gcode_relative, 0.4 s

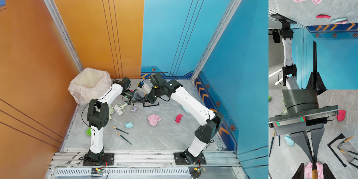R 320 -14 250, 27 48 -83, 87 -50 -1, 32. L 326 1 206, -30 -89 -35, 95 -32 -2, 6. Camera -121 64 867, 65 0 -76, -1 -100 -1

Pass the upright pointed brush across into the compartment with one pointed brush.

T1 G91 G1 X0.0 Y0.0 Z0.0 A0.0 B0.0 C0.0 S0.0
T2 G91 G1 X-0.1 Y-0.4 Z0.0 A0.0 B0.0 C0.0 S0.0
